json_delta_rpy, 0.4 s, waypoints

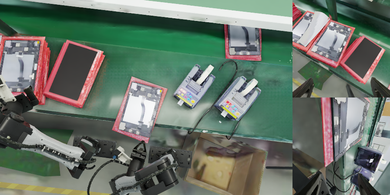R 34 -46 59, 81 -15 -56, 56 -6 83, 62. L 172 406 384, 62 35 -71, 50 -87 0, 93. Camera 74 -61 1219, 17 2 -99, 12 -99 0

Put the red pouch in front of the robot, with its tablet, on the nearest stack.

{"right": {"position": {"x": -1.4, "y": -0.6, "z": -8.7}, "rotation": {"roll": 0.6, "pitch": -8.7, "yaw": 2.7}}, "left": {"position": {"x": -0.1, "y": 0.0, "z": -0.2}, "rotation": {"roll": 0.0, "pitch": 0.1, "yaw": -0.1}}}
